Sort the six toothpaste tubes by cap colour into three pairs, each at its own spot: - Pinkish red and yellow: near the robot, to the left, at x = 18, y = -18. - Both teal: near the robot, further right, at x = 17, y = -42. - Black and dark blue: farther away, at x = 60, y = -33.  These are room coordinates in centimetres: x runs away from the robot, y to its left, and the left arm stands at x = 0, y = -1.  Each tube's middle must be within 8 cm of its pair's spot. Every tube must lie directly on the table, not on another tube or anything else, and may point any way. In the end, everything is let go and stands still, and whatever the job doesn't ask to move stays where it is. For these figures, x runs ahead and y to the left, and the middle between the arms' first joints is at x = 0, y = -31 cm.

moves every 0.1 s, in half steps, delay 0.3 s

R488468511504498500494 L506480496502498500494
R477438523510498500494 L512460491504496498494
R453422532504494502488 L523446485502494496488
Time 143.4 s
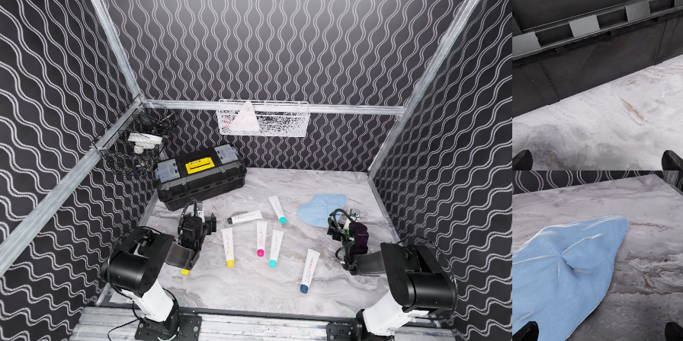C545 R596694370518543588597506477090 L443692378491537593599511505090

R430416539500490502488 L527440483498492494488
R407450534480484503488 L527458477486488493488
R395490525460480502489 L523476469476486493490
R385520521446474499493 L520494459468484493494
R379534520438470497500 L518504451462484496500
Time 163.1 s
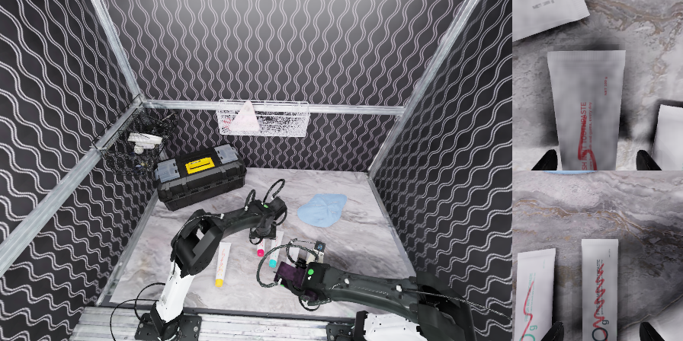C545 R553691322530575559590498457054 L510704359504598521600498493055

L484522495496498506500
L484522495496498506500
L486518495496498506500
L490512496496498504500
L494506498
L496502498
L496502498
L496502498
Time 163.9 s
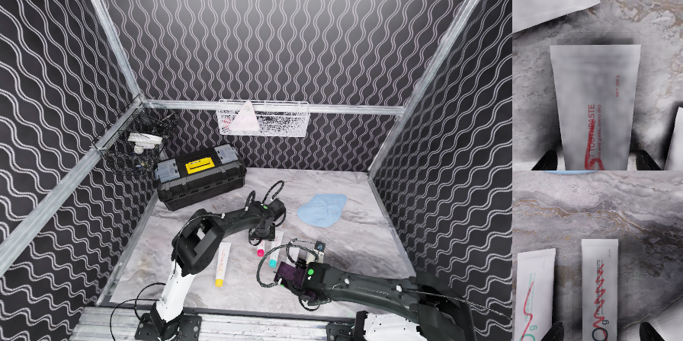C545 R553691322530575559590498457054 L509707358502598520600500493055

L496502498
L496502498
L496502498
L496502498
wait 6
R500520498 L502500500502500500494
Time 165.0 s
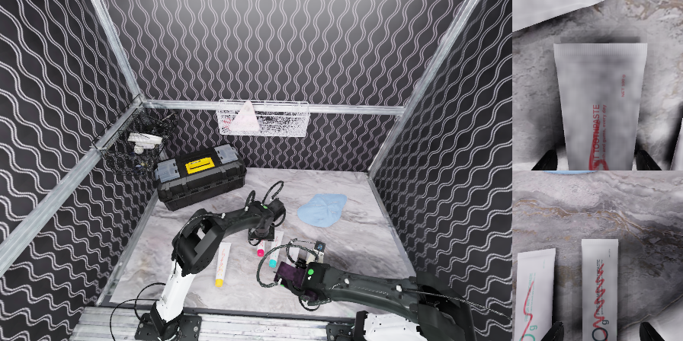C545 R553691322530575559590498457054 L508707358501598519600500494055

R500540494 L502500502502500500494
R500560496500502500500 L502500502502500500488
R496570500 L502498502502500500488
R488560503 L502498502502500500488
R484544505502502506500 L502498502502500500488
R482528507504500508500 L502496502502500500494
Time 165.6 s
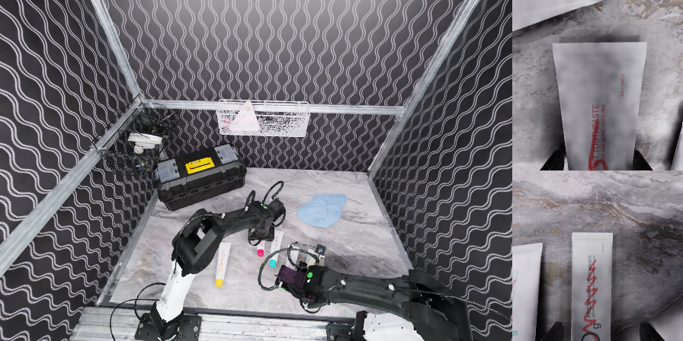C545 R555698321532575558590495456054 L508707358501598519600500494041

R486520505 L502494500502500500494
R492514502 L506452506506500496494
R492510500 L510408510510500492504
R496508500 L504380492508504494500
R498508498 L495360474508508494500
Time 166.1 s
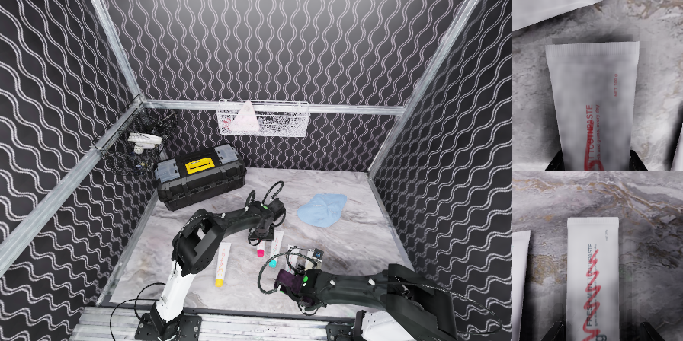C545 R554703321531575559590498456054 L508707358501598519600501494040

R498508498 L473366433510516492500
R498508498 L455384400510522492500
R498508498 L438432367508530494500
R498508498 L435470357506534496500
R498508498 L446524382504532496500
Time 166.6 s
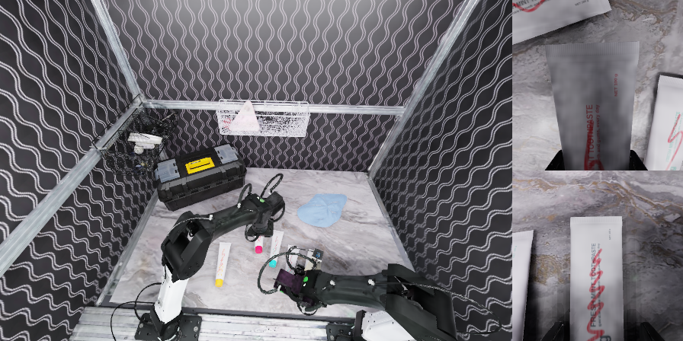C545 R554704322530575559590500456054 L503690351503598520600499490040

R500506498 L466556413506528494500
L492574456506520494500
L509578484504514492500
L526550507507510488500
L531534515507506488500
